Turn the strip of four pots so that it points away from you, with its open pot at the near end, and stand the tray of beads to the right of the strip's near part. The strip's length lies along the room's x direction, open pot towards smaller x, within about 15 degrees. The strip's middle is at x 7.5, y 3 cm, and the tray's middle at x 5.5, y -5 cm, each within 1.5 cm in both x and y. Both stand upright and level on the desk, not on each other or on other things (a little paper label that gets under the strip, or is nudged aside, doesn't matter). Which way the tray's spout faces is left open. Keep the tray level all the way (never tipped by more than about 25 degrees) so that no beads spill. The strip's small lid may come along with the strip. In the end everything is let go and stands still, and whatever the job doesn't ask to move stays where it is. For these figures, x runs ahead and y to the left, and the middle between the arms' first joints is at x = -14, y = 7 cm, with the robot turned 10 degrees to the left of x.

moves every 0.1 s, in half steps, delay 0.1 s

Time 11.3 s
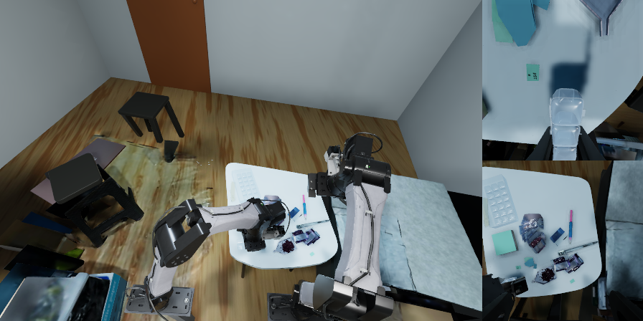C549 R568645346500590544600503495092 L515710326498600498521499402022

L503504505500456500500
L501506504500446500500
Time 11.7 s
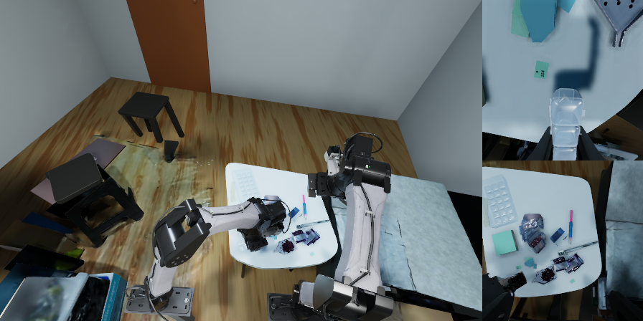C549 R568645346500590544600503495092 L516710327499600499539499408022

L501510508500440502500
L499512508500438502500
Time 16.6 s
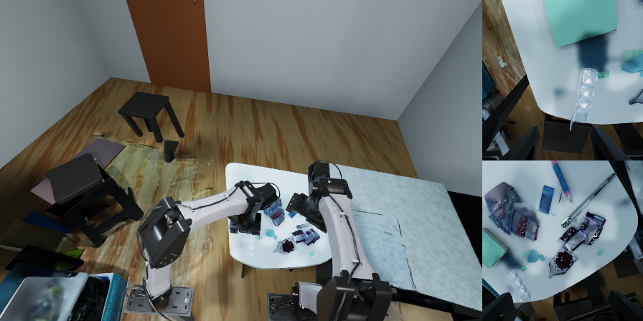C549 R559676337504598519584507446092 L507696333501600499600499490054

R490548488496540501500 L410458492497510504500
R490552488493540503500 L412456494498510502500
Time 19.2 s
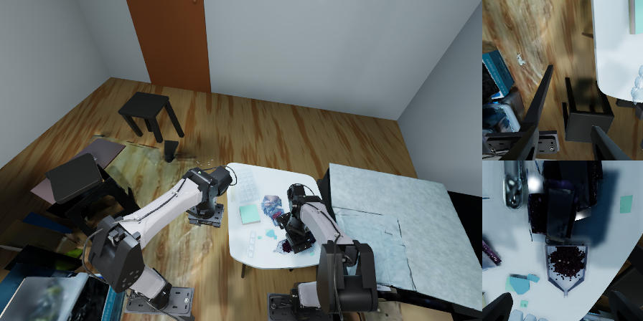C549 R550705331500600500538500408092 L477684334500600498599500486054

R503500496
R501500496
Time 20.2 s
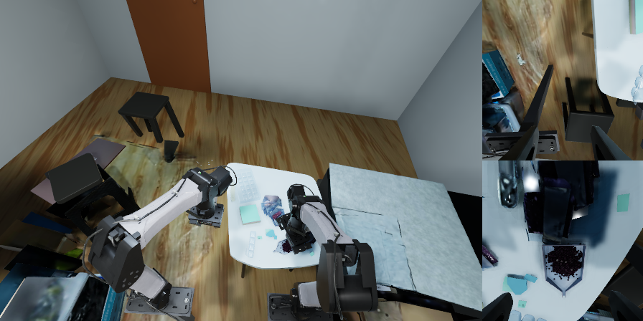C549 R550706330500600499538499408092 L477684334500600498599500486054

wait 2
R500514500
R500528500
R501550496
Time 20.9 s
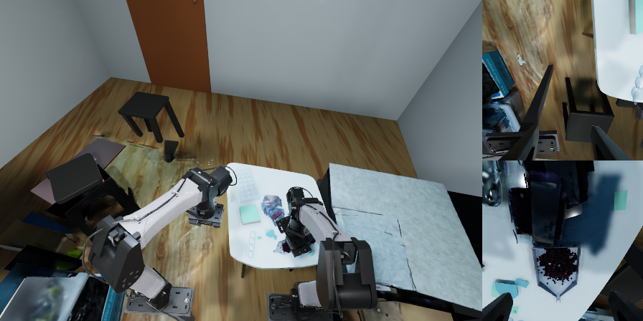C549 R551708328500600496538497408092 L477684334500600498599500486054

R499538518510498500500
R498530522512498500500
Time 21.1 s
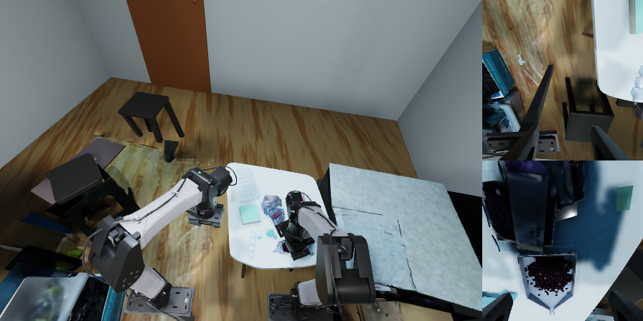C549 R551713326500600494538494408092 L477684334500600498599500486054

R499526518510498500500
R500526514510498500500
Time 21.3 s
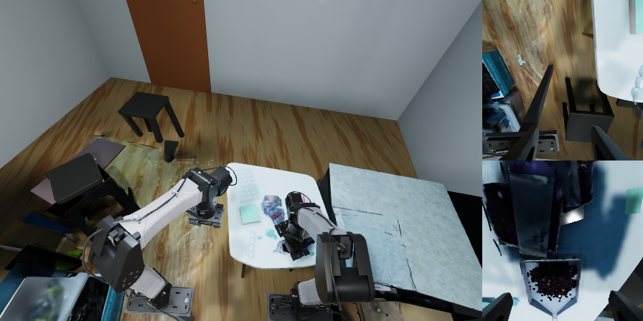C549 R551715327500600495538496408092 L477684334500600498599500486054

R500518514508498499495
R500514512508498499495
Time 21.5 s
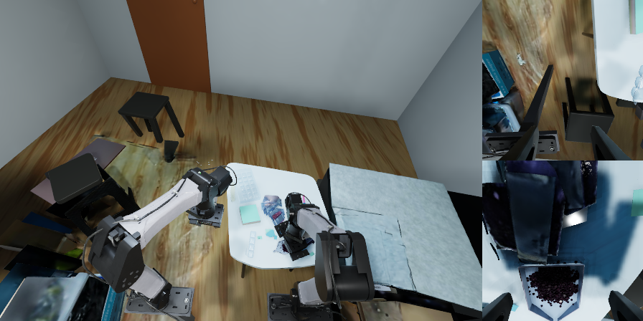C549 R550716327500600496538496408092 L477684334500600498599500486054

R500510514508498501494
R498508512506498501494
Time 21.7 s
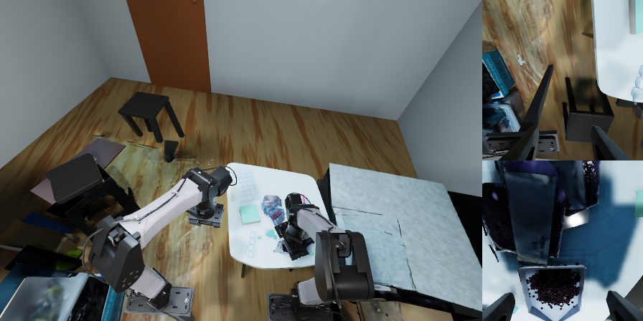C549 R550717327500600496538497408087 L477684334500600498599500486054

R498508510506498501494
R499508508506498501494
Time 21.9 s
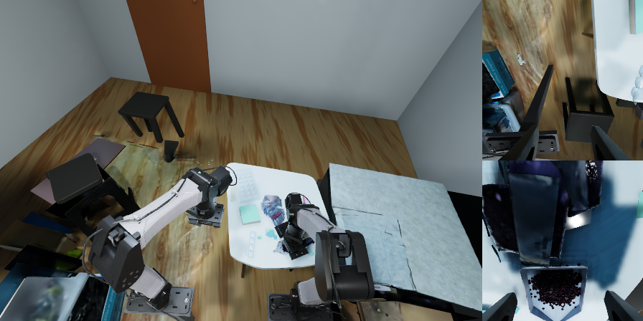C549 R550717328500600497538497408084 L477684334500600498599500486054

R499508506504498501494
R499504506504498501494
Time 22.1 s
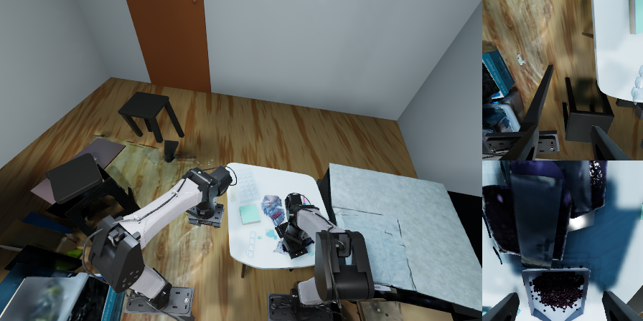C549 R550717328500600498538498408079 L477684334500600498599500486054

R499502506502498500494
R500502502502498500494
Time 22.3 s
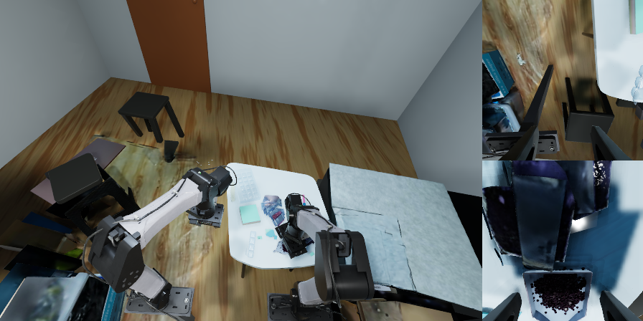C549 R550718328500600499538499408076 L477684334500600498599500486054

R500500500500498500494
R500500498500498500494
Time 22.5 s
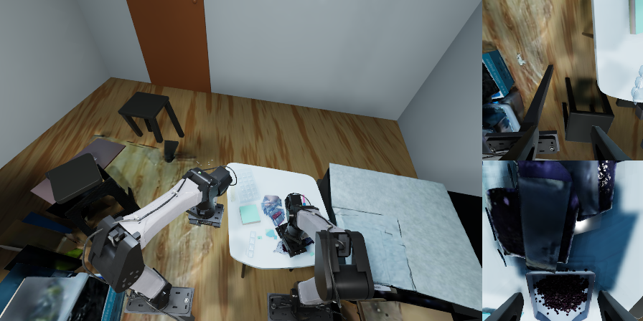C549 R550718329500600499538500408072 L477684334500600498599500486054

R500498500500500500494
R500498498500500500494
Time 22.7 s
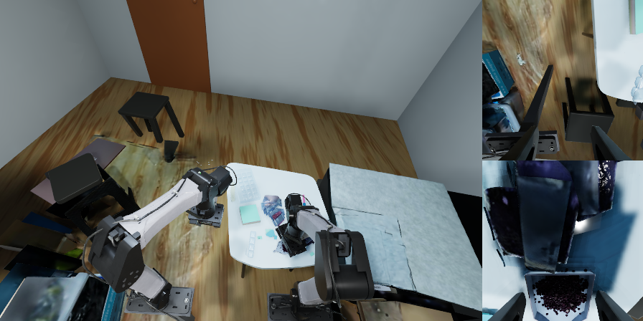C549 R550718329500600499539500408066 L477684334500600498599500486054

R500498500500500500494
R500498500500500500494
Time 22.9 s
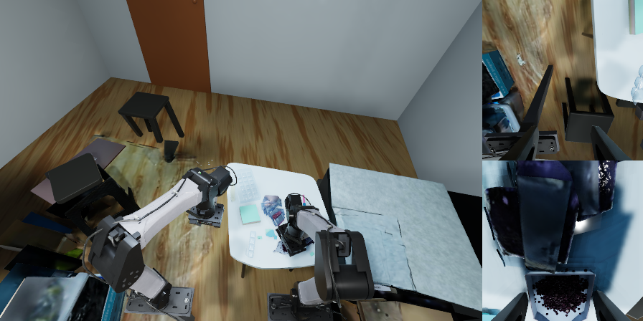C549 R550718329500600499539500408062 L477684334500600498599500486054

R500498500500500500494
R500498500500500500494
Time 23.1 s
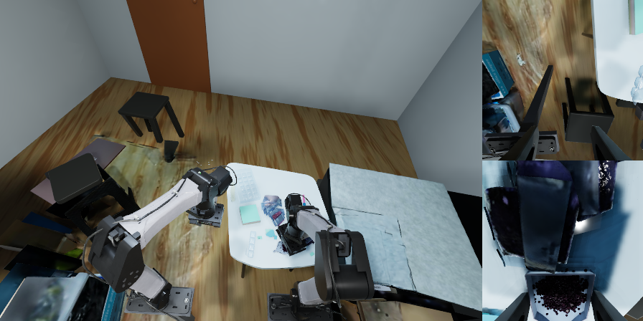C549 R550718329500600499539500408058 L477684334500600498599500486054

R500500500500500500494
R500498500500500500494
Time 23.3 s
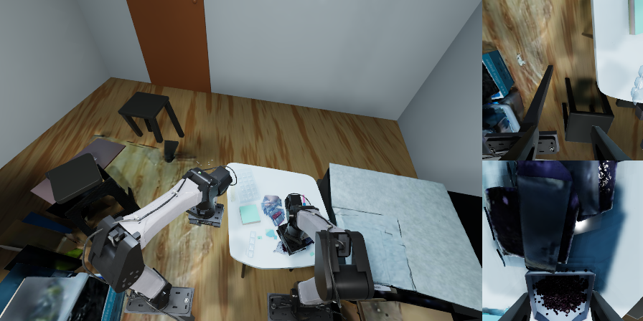C549 R550718329500600499539500408055 L477684334500600498599500486054

R500500498500500500495
R500500500500500500495
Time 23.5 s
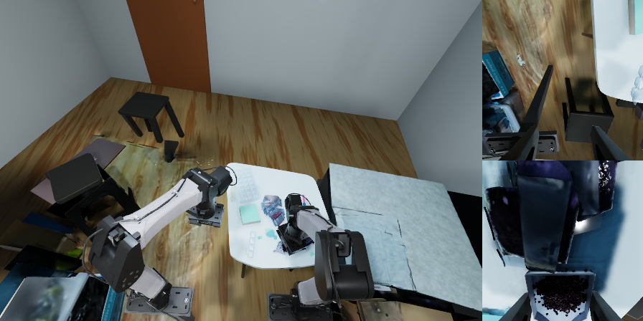C549 R550718329500600499539500408054 L477684334500600498599500486054

R500488498500500500507
R500478500
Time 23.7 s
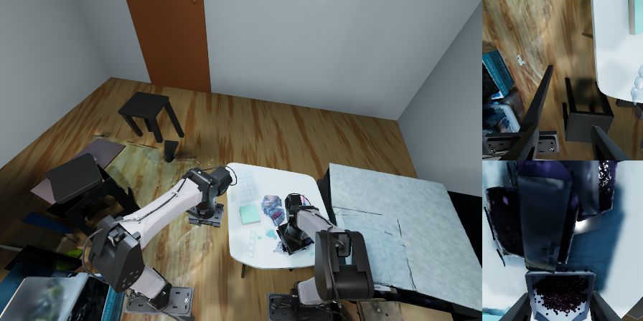C549 R550718329500600499539500408054 L477684334500600498599500486054

R500470500
R500460500
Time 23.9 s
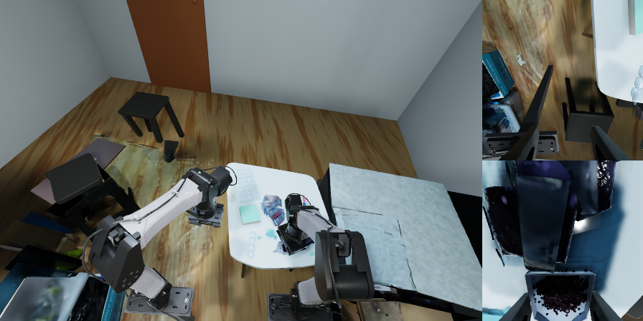C549 R550718328500600499539499408054 L477684334500600498599500486054

R500464502
R500472502
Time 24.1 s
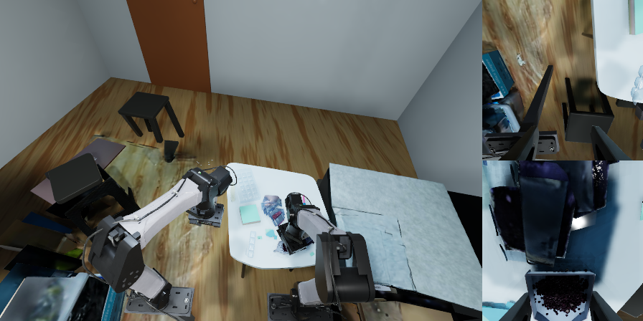C549 R550716329500600499539500408054 L477684334500600498599500486054

R500482498
R500484500
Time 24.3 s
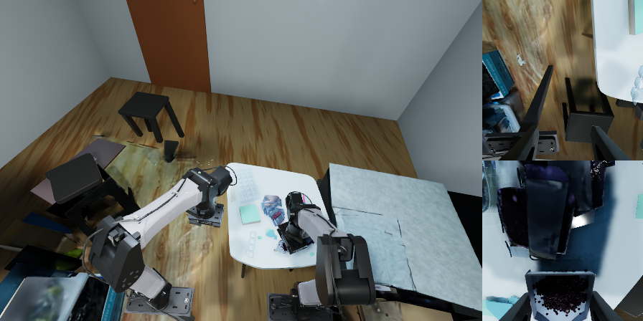C549 R550715328500600499539500408054 L477684334500600498599500486054

R499484504
R499484504
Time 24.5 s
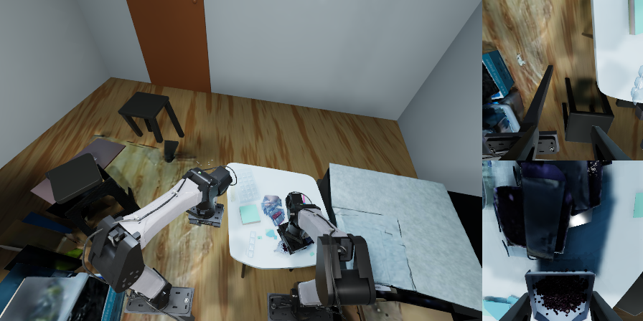C549 R550715328500600499539499408054 L477684334500600498599500486054

R499486504
R500492502
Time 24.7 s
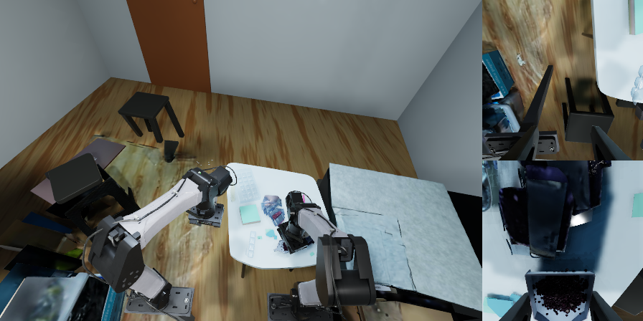C549 R550714329500600499539499408054 L477684334500600498599500486054

hold
hold
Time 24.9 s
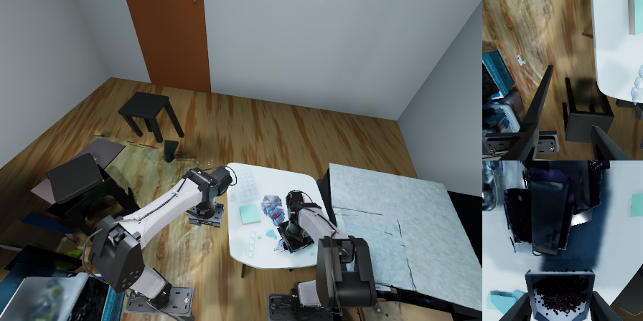C549 R550713329500600499539500408054 L477684334500600498599500486054

hold
hold
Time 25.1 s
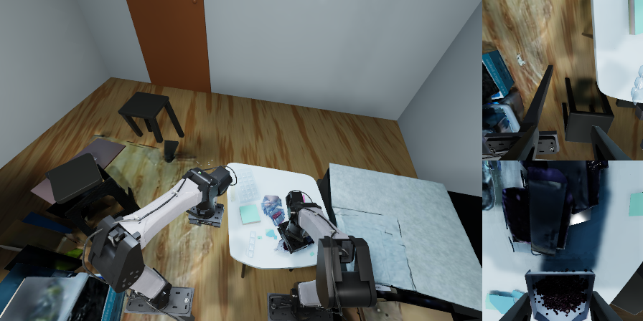C549 R550713328500600499539499408054 L477684334500600498599500486054

hold
R489502494
R478502486
R463504476
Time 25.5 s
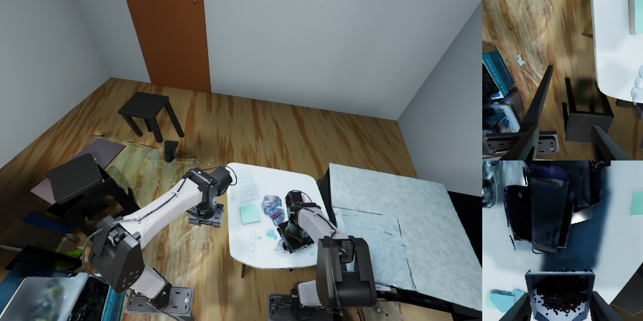C549 R549713329500600500540500408054 L477684334500600498599500486054

R459508465498506500500
R466514458494508499500
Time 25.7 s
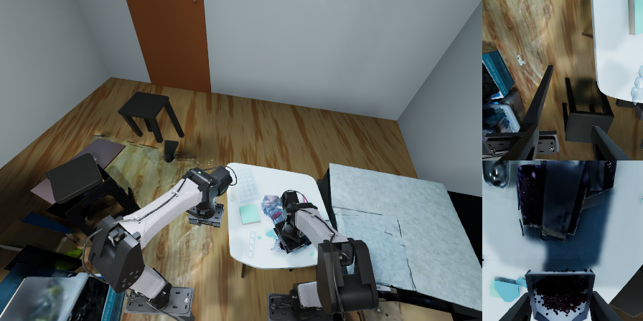C549 R547712329499600501542501409054 L477684334500600498599500486054

R474518457492512499500
R482518463494512499500
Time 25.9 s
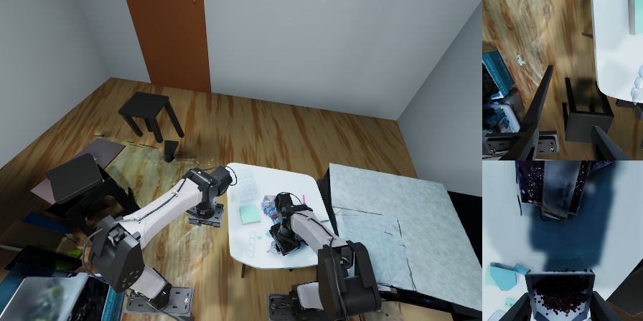C549 R542712326499600502544502410054 L477684334500600498599500486054

R487518468494512499500
R492522472494510499500
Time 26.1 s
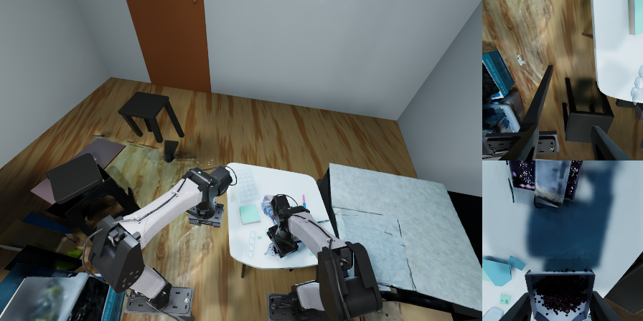C549 R540712325499600501543501410054 L477684334500600498599500486054

R496526477496510499500
R497528479496508499500
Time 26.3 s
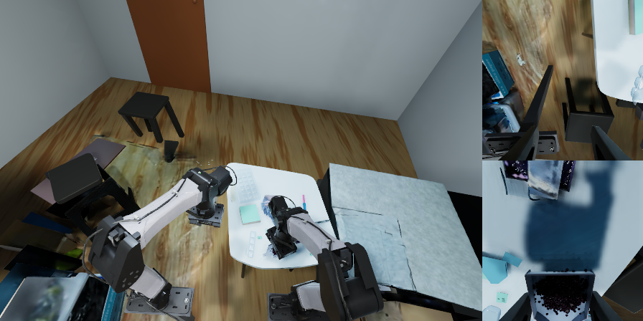C549 R539713323500600500542501409054 L477684334500600498599500486054

R498530486498508500500
R499530494500508500500
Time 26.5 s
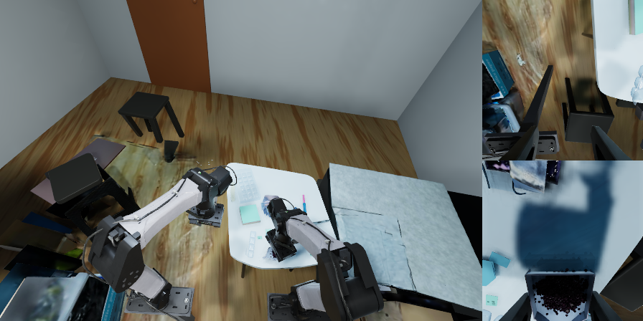C549 R539714322500600499542499409054 L477684334500600498599500486054

R498532498502508500500
R498528498500506500500
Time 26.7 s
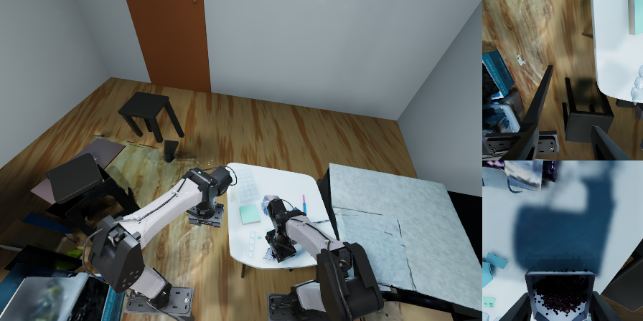C549 R539715321500600499541499409054 L477684334500600498599500486054

R500524498
R500522498
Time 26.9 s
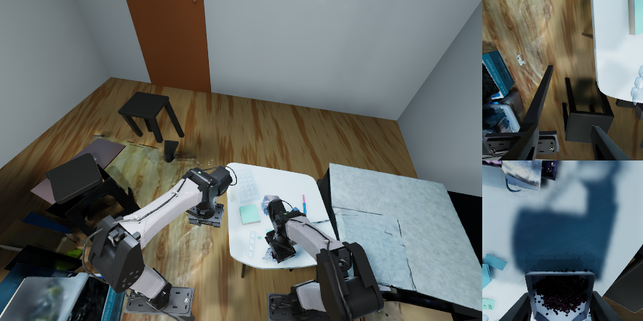C549 R539715322500600500541500409054 L477684334500600498599500486054

R501520496
R501520496
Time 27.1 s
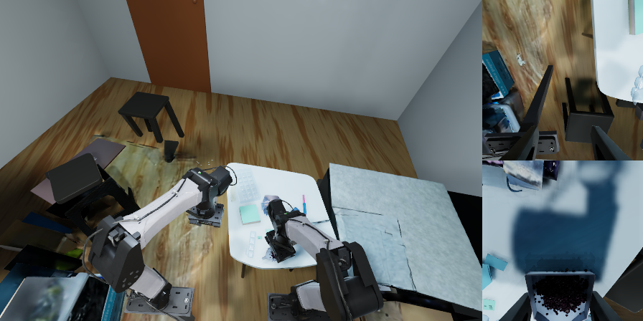C549 R539715322500600500541500409054 L477684334500600498599500486054

R503520494
R503518496
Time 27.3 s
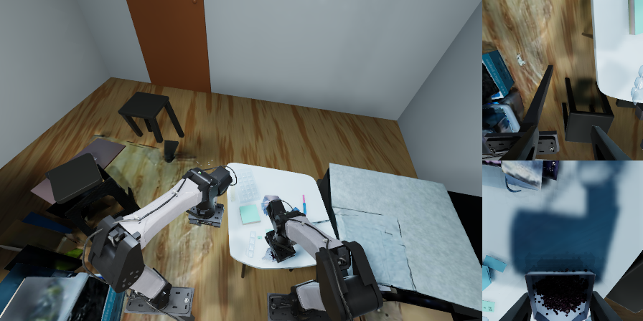C549 R539716322500600500541500409054 L477684334500600498599500486054

R500510498
R500504502
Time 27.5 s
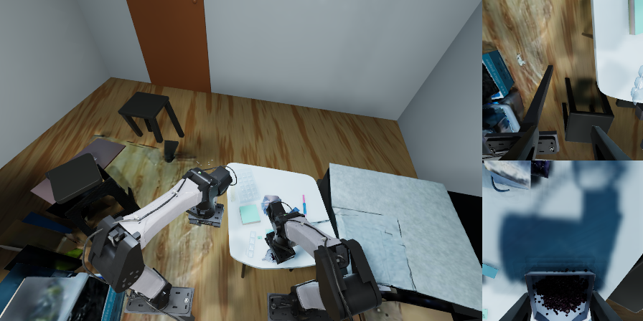C549 R539717321500600499540499408054 L477684334500600498599500486054

hold
hold
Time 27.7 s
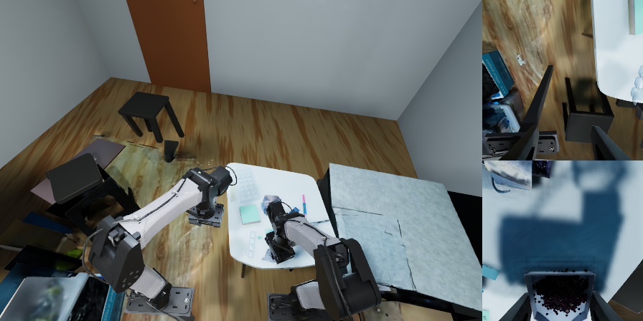C549 R539718321500600499539499408054 L477684334500600498599500486054

hold
R501502496
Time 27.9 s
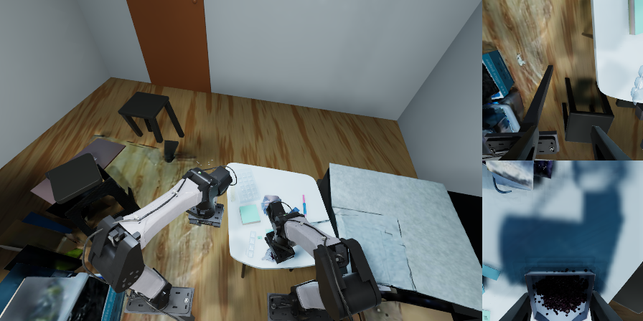C549 R539718321500600499539499408054 L477684334500600498599500486054

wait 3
R500500498500500500524
R500500498500500500524
